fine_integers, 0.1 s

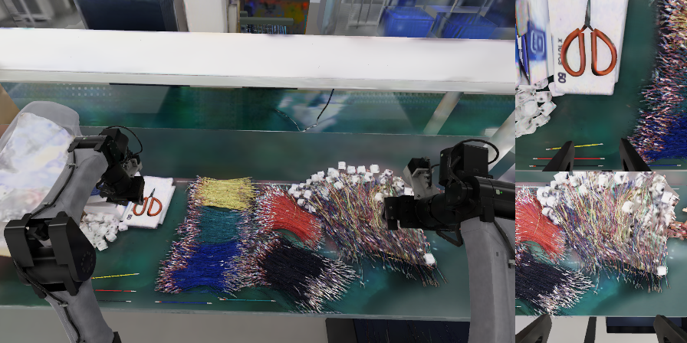R 276 -355 303, 46 -1 -89, -1 -100 1, 92. L 399 352 163, 13 0 -99, 3 -100 0, 43. Camera -70 -17 820, 68 0 -74, 2 -100 2
27588,-35458,30282,30407,-197,7464,9200,39921,35162,16279,31336,483,1979,4278

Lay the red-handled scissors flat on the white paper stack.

27577,-35454,30290,30406,-194,7465,9200,40037,35160,16480,31385,467,2054,4317
